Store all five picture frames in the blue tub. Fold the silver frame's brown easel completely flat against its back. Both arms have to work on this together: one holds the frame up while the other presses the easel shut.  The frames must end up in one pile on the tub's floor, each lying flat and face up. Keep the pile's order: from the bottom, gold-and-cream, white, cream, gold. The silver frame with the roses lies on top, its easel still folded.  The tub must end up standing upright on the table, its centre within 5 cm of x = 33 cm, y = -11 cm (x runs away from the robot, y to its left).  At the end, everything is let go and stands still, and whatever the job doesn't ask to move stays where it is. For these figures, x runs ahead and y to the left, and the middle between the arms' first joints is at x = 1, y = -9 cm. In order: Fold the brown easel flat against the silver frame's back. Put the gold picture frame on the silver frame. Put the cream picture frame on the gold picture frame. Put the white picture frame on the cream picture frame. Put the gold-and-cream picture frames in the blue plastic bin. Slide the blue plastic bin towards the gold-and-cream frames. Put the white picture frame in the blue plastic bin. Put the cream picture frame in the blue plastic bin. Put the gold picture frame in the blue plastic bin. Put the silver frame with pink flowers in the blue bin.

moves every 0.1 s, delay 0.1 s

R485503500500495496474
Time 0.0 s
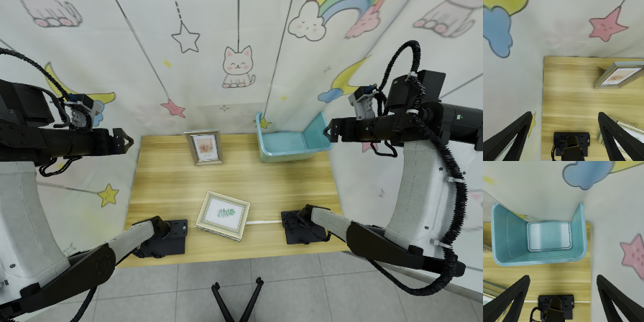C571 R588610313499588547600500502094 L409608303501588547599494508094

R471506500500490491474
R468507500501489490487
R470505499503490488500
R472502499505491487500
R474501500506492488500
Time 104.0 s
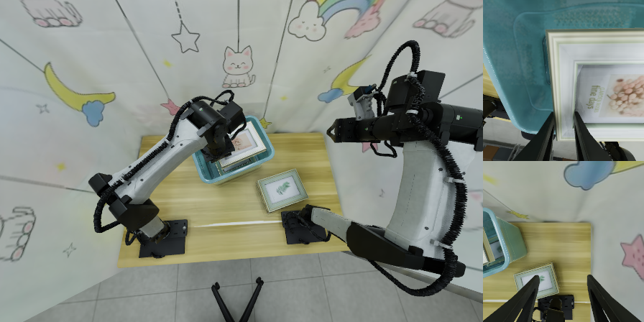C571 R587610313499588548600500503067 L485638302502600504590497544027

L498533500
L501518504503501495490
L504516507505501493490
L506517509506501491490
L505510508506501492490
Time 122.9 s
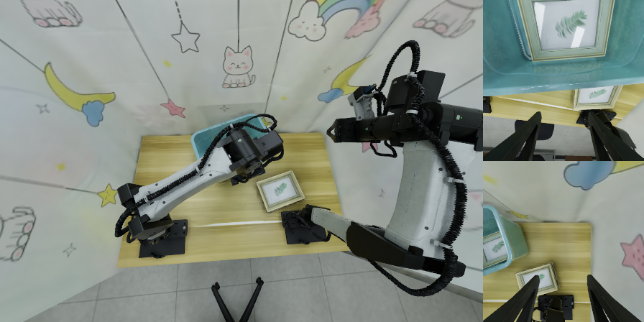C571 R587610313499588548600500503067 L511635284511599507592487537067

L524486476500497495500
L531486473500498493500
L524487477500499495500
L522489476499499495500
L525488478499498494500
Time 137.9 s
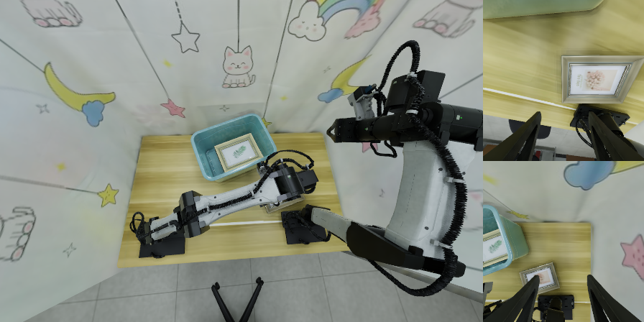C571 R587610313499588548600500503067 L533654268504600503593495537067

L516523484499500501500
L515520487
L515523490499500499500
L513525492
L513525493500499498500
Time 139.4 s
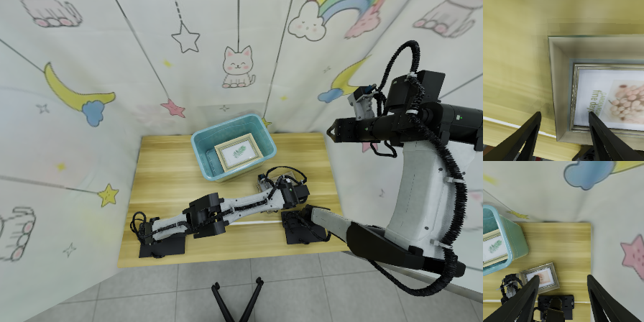C571 R587610313499588548600500503067 L536680263497600501593502537068

L508509496500500497500
L507509496
L507509496
L507508496
L507508496
L507508496
L507508496
L507508496
L507508496
L507508496
L507508496
L507508496
L507508496
L507508496
L507508496
L505505497500500498460
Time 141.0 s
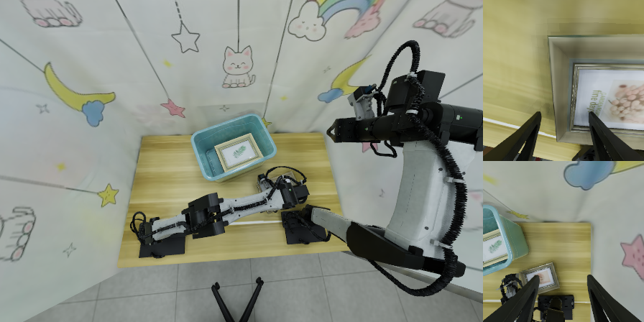C571 R587610313499588548600500503067 L536680263498600501593501537068

L504502498500500498460
L499501496499500500460
L497501496499500501471
L497501496499500501474
L497501496499500501474
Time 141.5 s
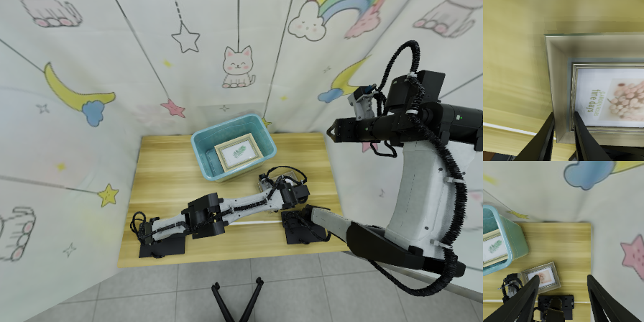C571 R587610313499588548600500503067 L538680264502600502593498537027

L497487496499500501474
L497474496
L494456498
L493440501
L489426507500499497490
L483420510500499497490
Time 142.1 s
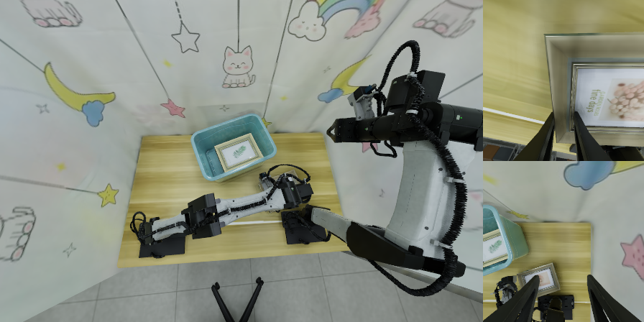C571 R587610313499588548600500503067 L537672264501600502593499537027

L475415513501499493490
L479426511501499492490
L478420511503500488490
L479412511505500483490
L484424507504501484490
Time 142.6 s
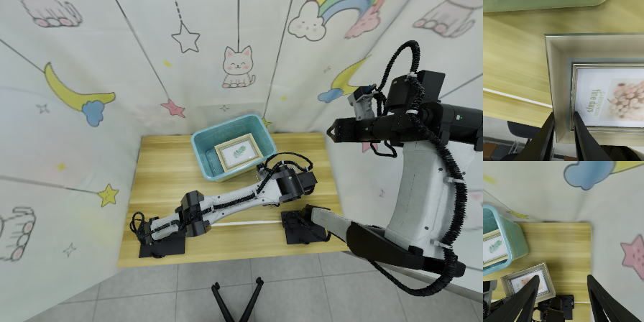C571 R587610313499588548600500503067 L532655268503600503592496540027

L482417510506501481490
L473421517507500483490
L463422524507500484490
L468436520506500487490
L467449521506501490490
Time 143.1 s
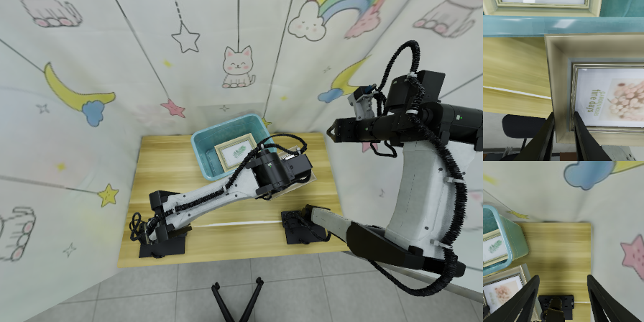C571 R587610313499588548600500503067 L525635275517598508589481541027

L467463519505502494490
L463470522504503496490
L471469518505502494490
L469466519505502493490
L468464519506503493490
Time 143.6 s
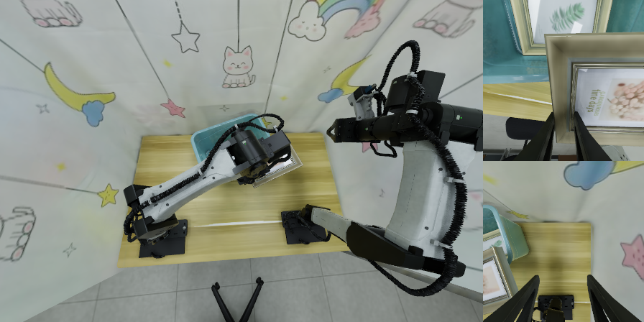C571 R587610313499588548600500503067 L513632285514599509589483543027

L465465522506503494490
L471467518506502493490
L470469517506502494490
L468469517506503494490
L465469522507503494490
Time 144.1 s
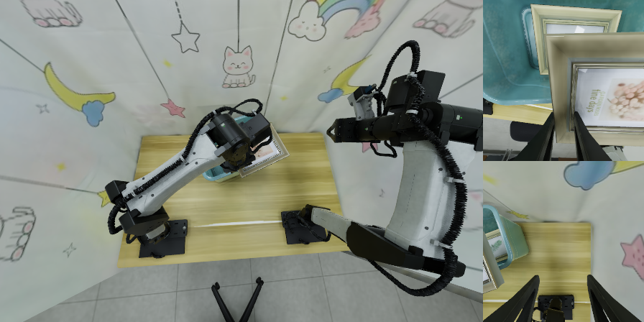C571 R587610313499588548600500503067 L502631294512599510589485543027

L471468518507502494490
L471472516506503495490
L471476516506503496490
L467479517505503497490
L474492513501502499490
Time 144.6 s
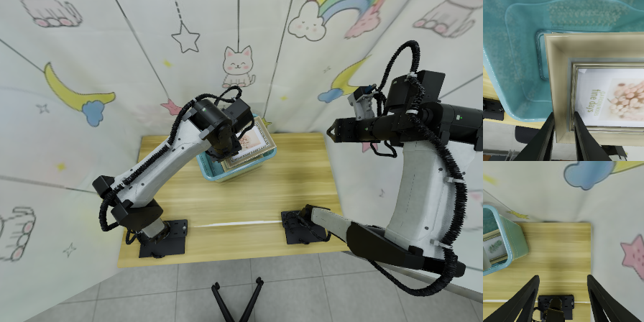C571 R587610313499588548600500503067 L491632303509599510589488544027

L485503505498503501490
L496501498499504501490
L501510497497504502490
L502519498494503504490
L502529499495502503490
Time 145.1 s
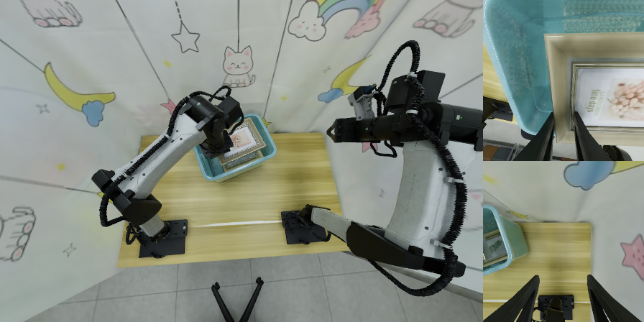C571 R587610313499588548600500503067 L484638306503600504589496545027

L503529500498502501490
L505522502502502497490
L510505507505502494490
L512500510507502492490
L511498508507502493490
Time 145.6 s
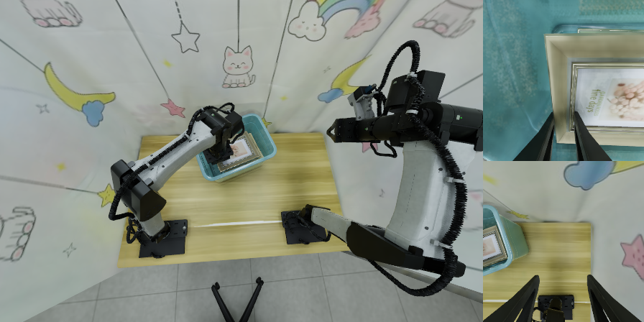C571 R587610313499588548600500503067 L482653303495600495589506545027

L508500505505502494490
L506498502504501495490
L503497499503501496490
L501497497502501497490
L501498497
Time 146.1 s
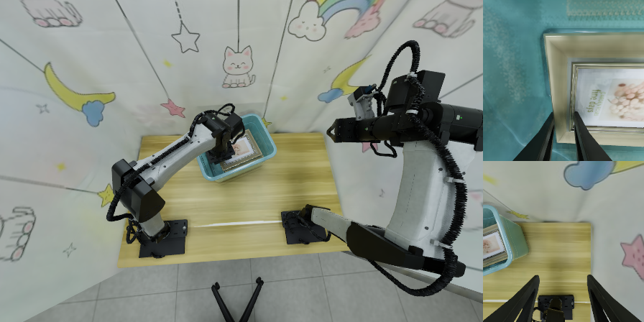C571 R587610313499588548600500503067 L484657306499600500590500544027

L501500497
L500500496
L500500496
L500499496
L500499497
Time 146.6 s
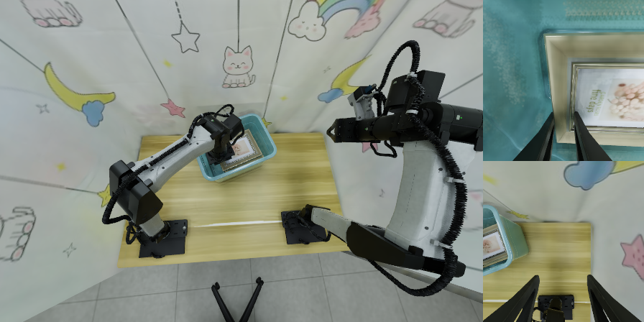C571 R587610313499588548600500503067 L484657306501600501590499544027

L500499497
L500499497
L500499497
L500499497
L500499497
L500499497
L500499497
L500499497
L501499497
L500499496
L500498497499501500540
L500497497499501500540
L501495497499501500534
L503494499
L504488499
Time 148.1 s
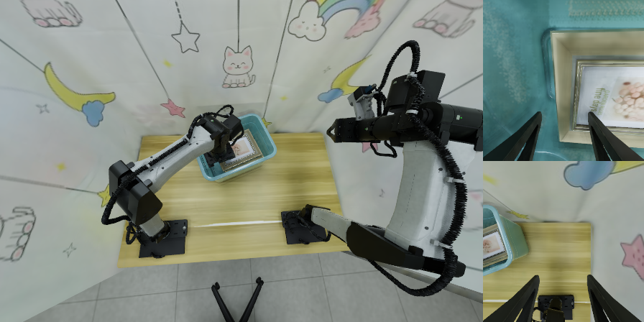C571 R587610313499588548600500503067 L483657305499600501590500544066

L504483499
L504468500
L504454499
L503443498502501496500
L499441494502501496500
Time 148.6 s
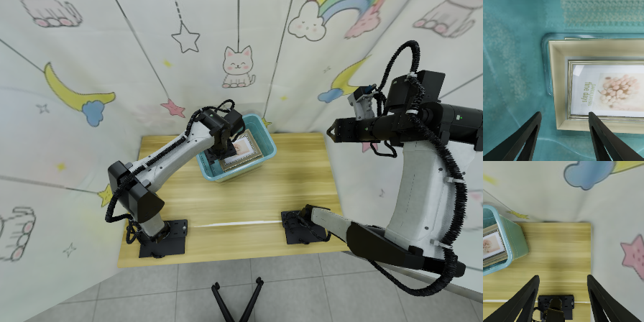C571 R587610313499588548600500503067 L485650307501600503590498544067

L492441491505501494500
L487439490508501492500
L473433490512501490500
L462421491516501487500
L466432494515501488500
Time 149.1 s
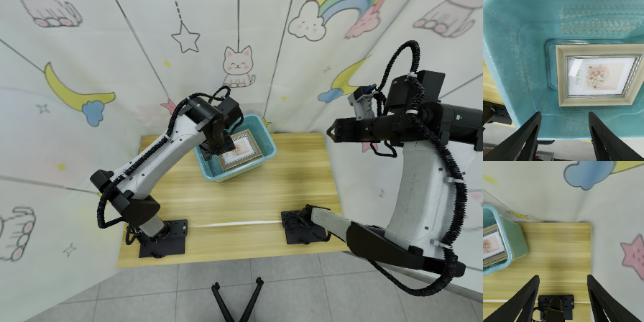C571 R587610313499588548600500503067 L483635307506599509590490543067

L462434493516501489500
L462439492516503491500
L471453494513503493500
L480464493510503494500
L493474492507503496500
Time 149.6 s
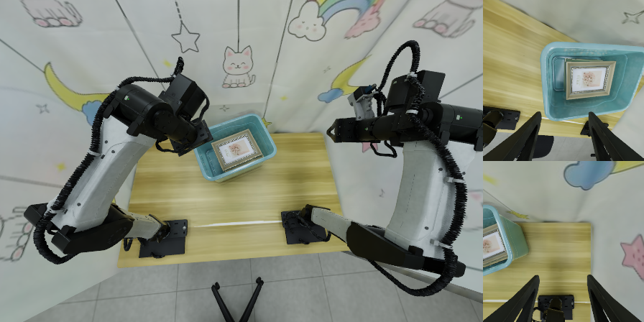C571 R587610313499588548600500503067 L469616307516596525587475542067

L497481494505503496500
L498482494504502496500
L498482494504502496500
L498482495504501496500
L499483496504501496500
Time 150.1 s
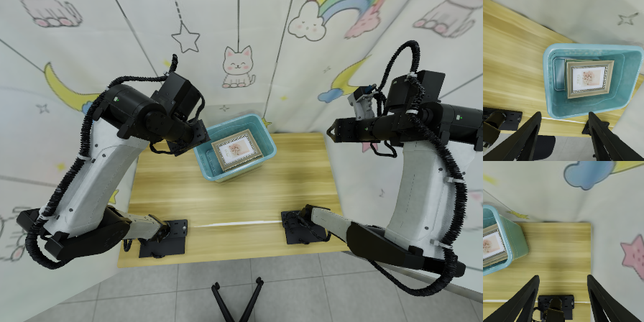C571 R587610313499588548600500503067 L468614306516595526588474540067

L499487497503501497500
L500495499
hold
L501503502
L501503502
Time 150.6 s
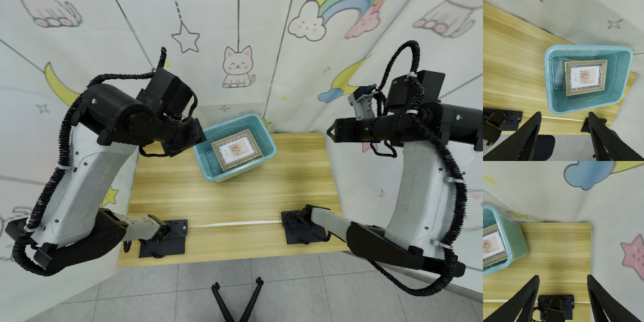C571 R587610313499588548600500503067 L468610305519594529588470538067

L501503502
L501502502
L501502502
L501502502
L501503502
L501502502
L501503502
L501502502
L501502501
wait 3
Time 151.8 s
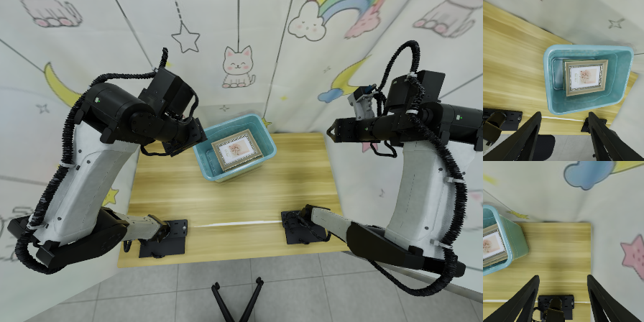C571 R587610313499588548600500503067 L468610305519594529588471538067

hold
hold
hold
hold
hold
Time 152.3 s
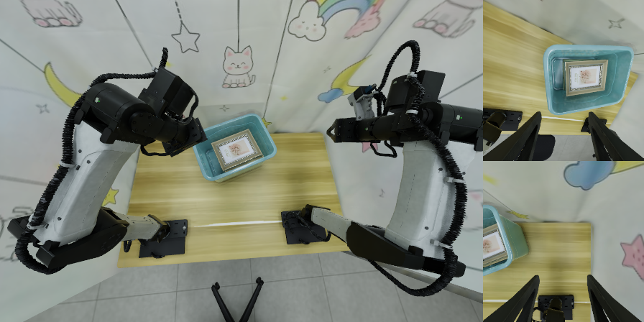C571 R587610313499588548600500503067 L468610305519594529588471538067

done
